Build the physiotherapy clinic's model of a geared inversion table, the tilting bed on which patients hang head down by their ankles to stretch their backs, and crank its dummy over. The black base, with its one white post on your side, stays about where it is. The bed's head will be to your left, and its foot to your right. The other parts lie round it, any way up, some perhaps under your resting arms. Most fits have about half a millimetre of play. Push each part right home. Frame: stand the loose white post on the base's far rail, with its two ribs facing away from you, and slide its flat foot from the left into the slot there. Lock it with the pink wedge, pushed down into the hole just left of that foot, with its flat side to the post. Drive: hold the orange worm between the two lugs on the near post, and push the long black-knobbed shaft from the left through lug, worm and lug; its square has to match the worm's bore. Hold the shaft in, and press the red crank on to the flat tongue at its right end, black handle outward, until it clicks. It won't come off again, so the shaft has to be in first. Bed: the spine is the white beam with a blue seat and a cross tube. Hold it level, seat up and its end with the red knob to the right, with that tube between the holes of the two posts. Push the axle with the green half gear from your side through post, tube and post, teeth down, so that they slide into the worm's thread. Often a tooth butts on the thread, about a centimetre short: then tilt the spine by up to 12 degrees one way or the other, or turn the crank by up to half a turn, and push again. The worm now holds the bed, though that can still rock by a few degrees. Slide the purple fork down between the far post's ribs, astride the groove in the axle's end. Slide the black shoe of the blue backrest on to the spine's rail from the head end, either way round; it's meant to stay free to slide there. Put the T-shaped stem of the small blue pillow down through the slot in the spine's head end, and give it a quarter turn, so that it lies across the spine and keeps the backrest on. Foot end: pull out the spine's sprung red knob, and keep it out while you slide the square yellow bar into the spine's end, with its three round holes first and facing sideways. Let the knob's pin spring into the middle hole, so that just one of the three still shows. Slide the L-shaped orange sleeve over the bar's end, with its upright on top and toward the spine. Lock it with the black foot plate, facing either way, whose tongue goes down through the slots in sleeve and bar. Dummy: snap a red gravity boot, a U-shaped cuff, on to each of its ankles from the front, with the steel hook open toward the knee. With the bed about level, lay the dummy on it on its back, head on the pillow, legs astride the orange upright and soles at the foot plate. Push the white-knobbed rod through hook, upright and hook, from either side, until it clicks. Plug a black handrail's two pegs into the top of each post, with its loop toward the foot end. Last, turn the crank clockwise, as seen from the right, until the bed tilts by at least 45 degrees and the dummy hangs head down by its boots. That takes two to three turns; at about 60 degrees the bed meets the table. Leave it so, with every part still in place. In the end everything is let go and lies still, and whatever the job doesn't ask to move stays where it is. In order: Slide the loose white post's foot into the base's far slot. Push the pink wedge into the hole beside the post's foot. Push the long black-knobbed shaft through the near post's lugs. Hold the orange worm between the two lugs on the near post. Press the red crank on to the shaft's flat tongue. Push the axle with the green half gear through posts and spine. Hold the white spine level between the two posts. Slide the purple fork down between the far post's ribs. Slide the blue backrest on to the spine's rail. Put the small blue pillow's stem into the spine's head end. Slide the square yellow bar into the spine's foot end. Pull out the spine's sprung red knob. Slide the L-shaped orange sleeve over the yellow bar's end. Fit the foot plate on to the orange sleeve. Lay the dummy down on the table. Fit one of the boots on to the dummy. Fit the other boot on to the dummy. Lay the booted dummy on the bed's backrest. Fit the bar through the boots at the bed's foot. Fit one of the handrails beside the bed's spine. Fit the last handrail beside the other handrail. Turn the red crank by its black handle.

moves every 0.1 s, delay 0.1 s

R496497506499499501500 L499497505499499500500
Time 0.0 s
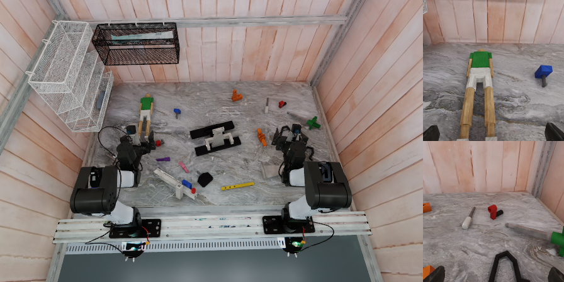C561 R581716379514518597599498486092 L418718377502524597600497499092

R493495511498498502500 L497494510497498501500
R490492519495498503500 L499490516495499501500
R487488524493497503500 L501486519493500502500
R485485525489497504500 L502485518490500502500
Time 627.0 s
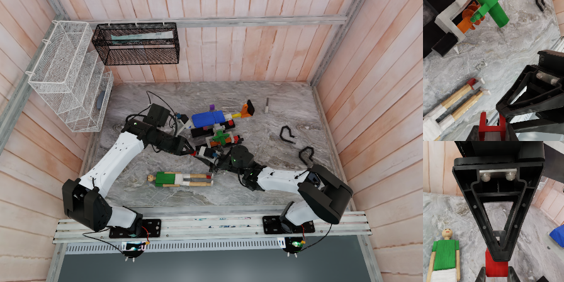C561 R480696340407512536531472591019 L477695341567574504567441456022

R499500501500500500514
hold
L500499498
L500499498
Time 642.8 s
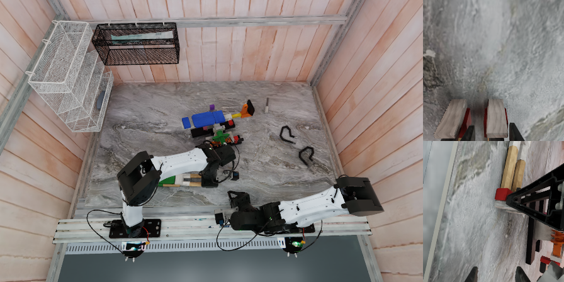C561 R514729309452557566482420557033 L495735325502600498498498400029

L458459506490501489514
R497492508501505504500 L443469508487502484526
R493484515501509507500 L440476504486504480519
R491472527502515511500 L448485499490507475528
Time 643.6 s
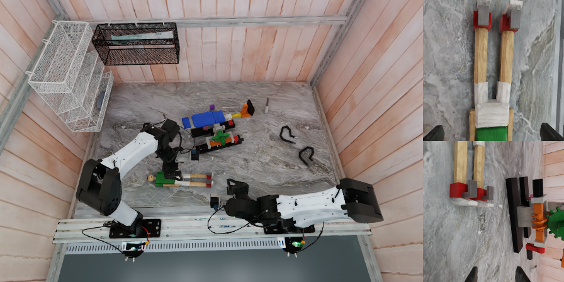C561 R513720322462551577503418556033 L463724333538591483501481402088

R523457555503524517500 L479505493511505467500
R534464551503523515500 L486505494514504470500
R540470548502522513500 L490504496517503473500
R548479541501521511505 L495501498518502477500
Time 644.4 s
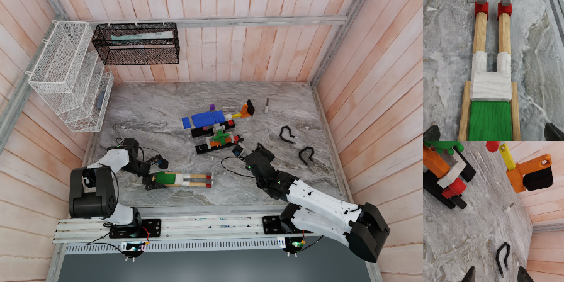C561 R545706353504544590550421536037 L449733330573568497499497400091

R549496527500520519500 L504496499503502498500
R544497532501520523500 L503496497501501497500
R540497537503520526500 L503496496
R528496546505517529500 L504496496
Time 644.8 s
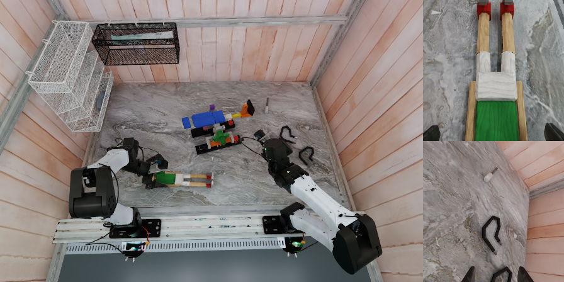C561 R566708361524549584568430522037 L449733331573568499497501400091

R518494552508515531500 L504496496
R506494557511512530500 L504496496
R501495558512510529500 L504496496
R496498558513509527500 L504496496
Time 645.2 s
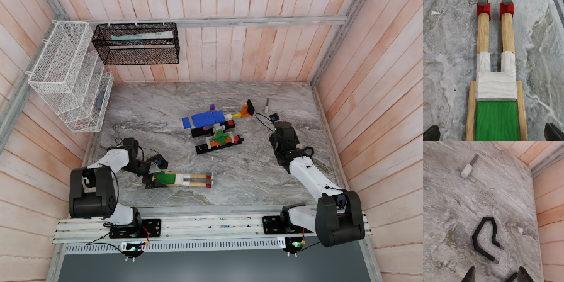C561 R575711375529556578585448506037 L449733331573568499497501400091

R495500559513509526500 L504496496
R491504560513508524500 L504496496
R490507560513507523500 L503497495
R488512558513507522500 L502498496
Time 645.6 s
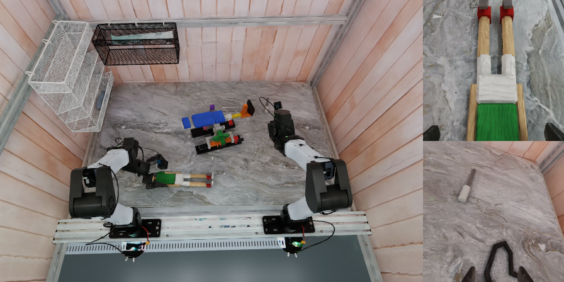C561 R575717391525558577594466494037 L450732331574567499497502400091

R487515557513507522500 L501499496
R480517554512505521500 L501499496
R475518551512503520500 L500499496
R475516544511503518500 L501499496
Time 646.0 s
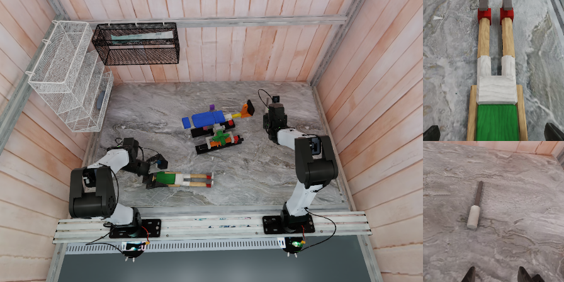C561 R571727406522558578597483486037 L450732331575566499497502400091

R478515539510503516500 L501499496
R479512532509502514500 L501499496
R481510527509501512500 L500499496
R490504516506501507500 L500499496
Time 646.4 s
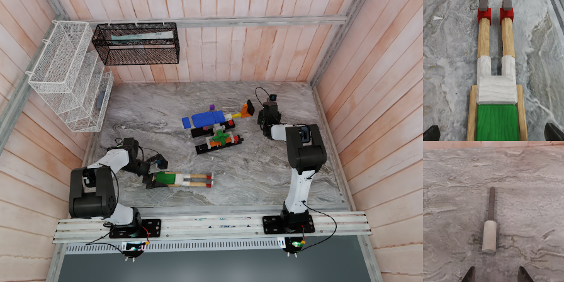C561 R568735416519558580598495481037 L450732331575566499497502400091

R498500508504502503500 L501499496
R499495505503501502500 L501499495
R498494506504500502500 L501499495
R498494506504500502500 L501499496
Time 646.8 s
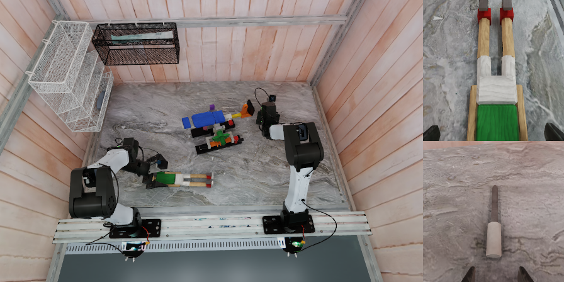C561 R567738417518557580598498479037 L450732331575566499497502400091

R498494506504500502500 L501499496
R498494506504500502500 L501499496
R498494506504500502500 L500499496
R498494506504500502500 L500499496
R498495505503500502500 L500499496
R498496504 L501499496
R498498503 L501499496
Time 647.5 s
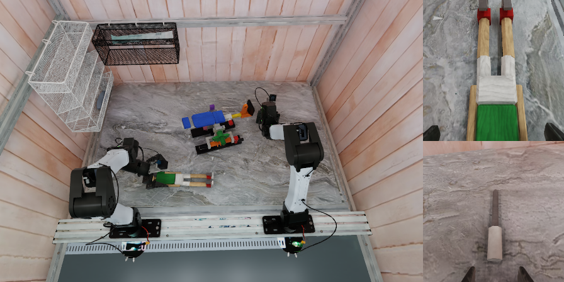C561 R567737418518556581598499479037 L450732331575566499497502400091

R498499502 L501499496
R498499502 L501499496
R498500502 L501499496
R499500501 L500499497
R499500501 L500498498
R499500501 L500498498
R498500501 L501498497
R498500501 L501498498
R498500501 L500498498
L500498498
L500498498
L501498498
R500502508501499501500 L503503499
R502503514502498501500 L506509499500501499500
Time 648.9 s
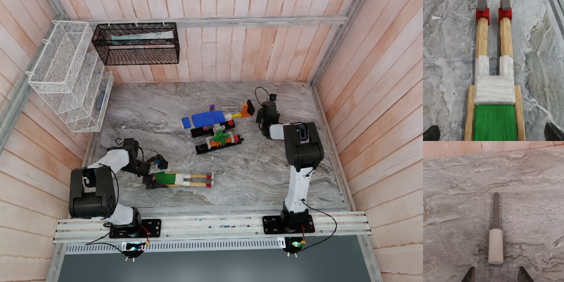C561 R567736419518555582598500479037 L450732331575566498497501400091

R503507516 L506512499
R503510514 L506513500
R505511512 L509511502501500500500
R505510512 L513510503502500499500
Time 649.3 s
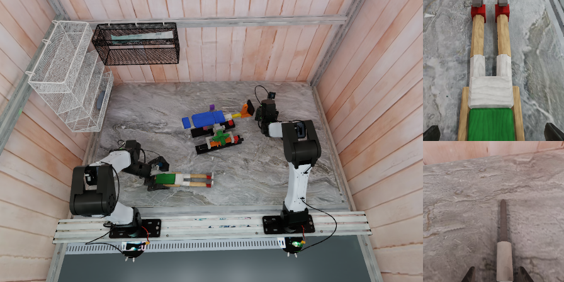C561 R566737423515554583598502480037 L451735330575566497496501400092

R505510512 L515511503
R506511512 L515512505
R506509508 L514513506
R505506504 L514513506501498501500
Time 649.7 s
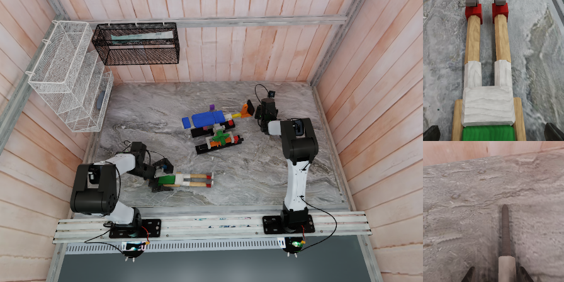C561 R566740428515554583598503480037 L455739329576565497494502400092

R504503500 L510509506
R503502500 L505505507
R503503497499500498500 L501503507
R502504495498501497500 L500503504
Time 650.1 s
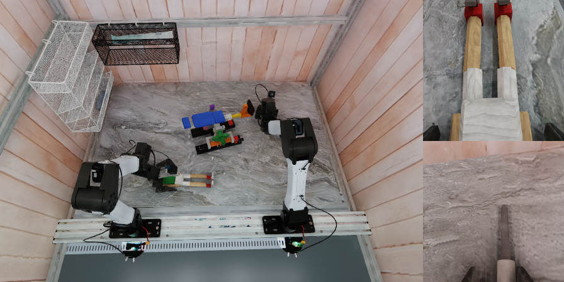C561 R567741428515554583598503480037 L458741330576565497495502400092

R502504495498501497500 L498502502
R503504495498501497500 L496501501499498502500
R505504495498502497500 L496501501
R505504495498501498500 L497501500
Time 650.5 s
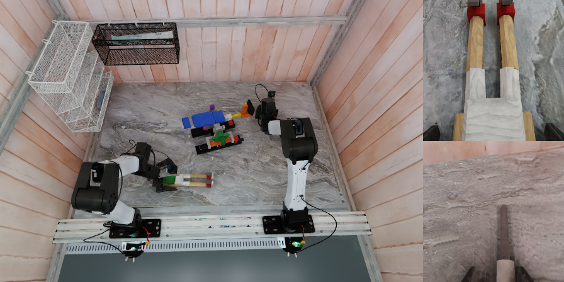C561 R567741428516554583598503480037 L458741330576565498495502400092

R504504495498501498500 L497501501
R504504495498501498500 L497501501
R503504495498501498500 L497501502
R503504495498501498500 L497501502
R504505495498501498500 L497501502
R504504495498501497500 L497501502
R504504495498501497500 L497501502
R504505495498501498500 L498501502
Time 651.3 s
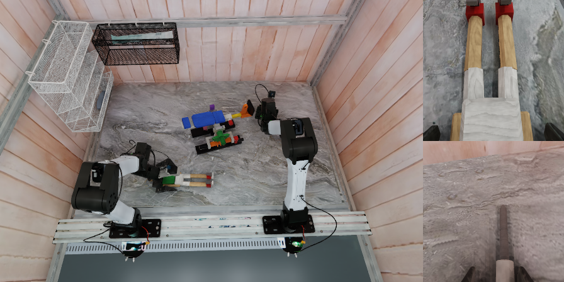C561 R567741428516554583598503480037 L458741330576565497495502400092

R504505495498501498500 L498501502
R504504495498501498500 L498501502
R503504495498501498500 L499501502
R503505495498501498500 L499501502
R504504495498501498500
R504504495498501497500
R504504495498501497500
R504505495498501498500
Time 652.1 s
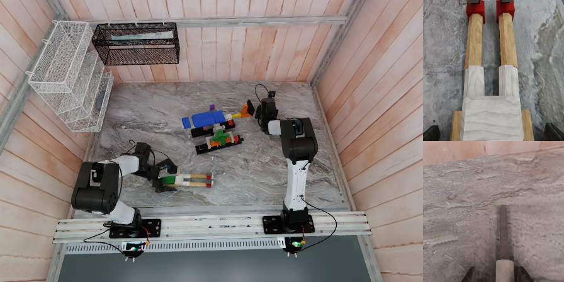C561 R567741428516554583598503480037 L458741330575566498496501400092

R504504495498501498500
R504505495498501498500
R503504495498501498500
R506506493497501497500 L500499501501500500460
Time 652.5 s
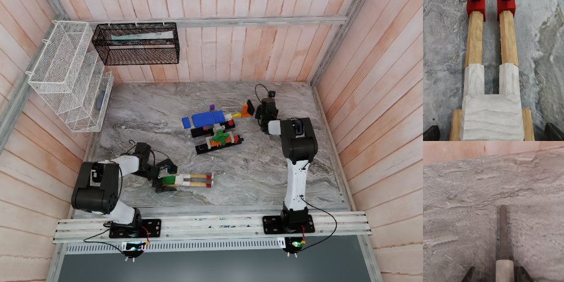C561 R567741428516554583598503479037 L457741330575567498496501400092

R508508490496502496500 L500499501501500500460
R508508490496502496500 L500499501501500500460
R506508490496502496500 L500499501501500500460
R506508491496501496500 L500499501501500500460
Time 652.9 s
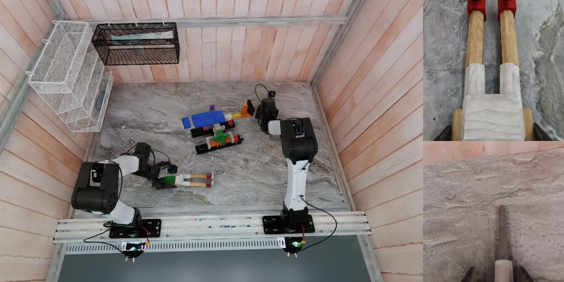C561 R567741428517554583598502479037 L457741330575567498496501400066

R506508491496501496500 L500499501501500500460
R503507493497500498500
R500504495
R500504495
R501505495
R502504495
R502505495
R502505495
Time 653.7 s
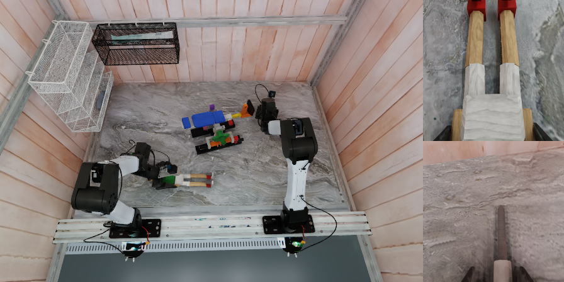C561 R567741428517553583598502479037 L457741330574567498496501400066

R503505495
R503505495
R503505495
R503505495
R503505495
R503504495
R502503496
R502502497
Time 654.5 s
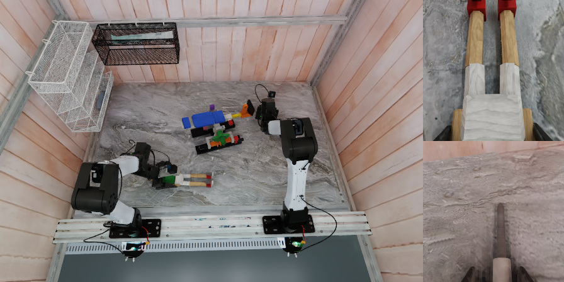C561 R568741427517555582598501479037 L457741330574567499496502400066

R501501497
R502501498
R501501498
R502501498
R501501498
R502501498
R501501498
R502501498
R501500498
R501500498
R501501498500500499463
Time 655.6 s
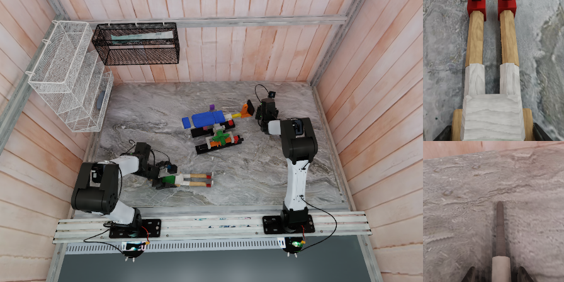C561 R568742427517555582598501479037 L457741331574567499496502400066

R502501498500500499463
R502500498500500499484
R501500498500500499485
R500500498500500499485
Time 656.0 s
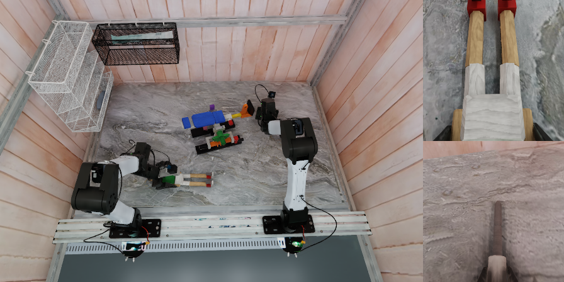C561 R568742427517555582598501478016 L457741331574567499496502400066

R501500498500500499485
R501500498
R501500498
R501501498
R501500498
R501501498
R501501498
R502500498
R502500498
R502501498
R501501498
R501500498
R501500498
R501500498
R499496491497500499490 L499490502501501499490
R497492484495500498490 L497479505503501498490
R498479477494500498490 L493467505503501498490
R497466471494499498490 L490458505503501498490
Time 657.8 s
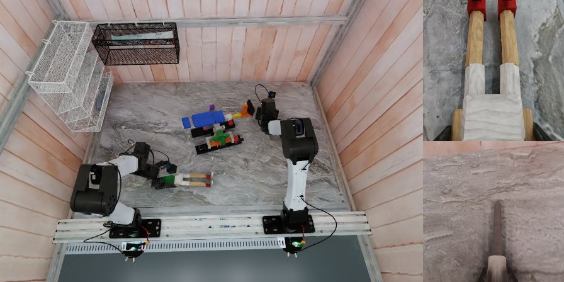C561 R568741426518557580598500478016 L457739331574567499497503400066

R501459462491497498490 L493448508500500502490
R505455455490495498490 L498442510497499505490
R504460444487493498490 L503436514496498507490
R501469437485491498490 L506435515495497507490
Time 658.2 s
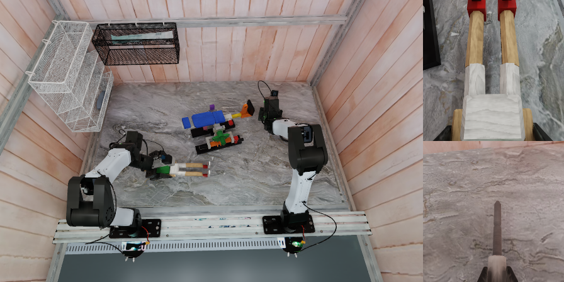C561 R568729415517563576598496481016 L454722337573569505498509400066

R493479431484489498490 L511442513492497507490
R487484428483487498490 L513449514491496507490
R484488427485486499490 L517456516490496507490
R483488427487486500490 L518461520491495507490
